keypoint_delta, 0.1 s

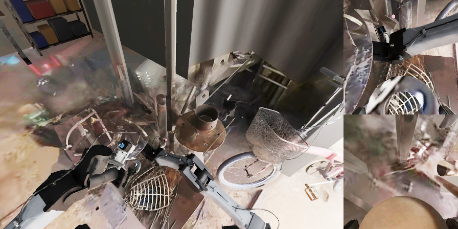R -67 978 515, 14 83 55, 97 -1 -23, 83. L -161 593 279, 43 69 58, 80 0 -60, 69. Camera 1665, 0 74 67, 100 0 0

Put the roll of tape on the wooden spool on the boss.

R495487504513489512490492517 L500500500491500507509500493
